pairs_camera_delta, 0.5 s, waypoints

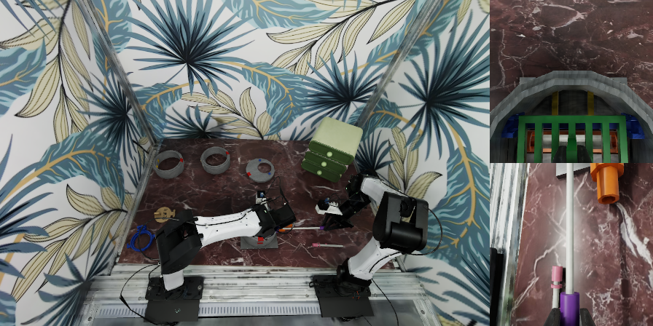R 329 257 827, -59 71 39, -4 -51 86, 13. L 59 229 823, -4 13 99, 100 -2 4, 7. Camera 890, 2 -61 -79

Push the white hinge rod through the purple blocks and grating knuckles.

R: position x=-1 y=+2 z=-2 rotation rx=-0.7 ry=-0.2 rz=+0.3 grip=-13 | L: position x=+0 y=+0 z=+0 rotation rx=+0.0 ry=+0.1 rz=-0.1 grip=-7
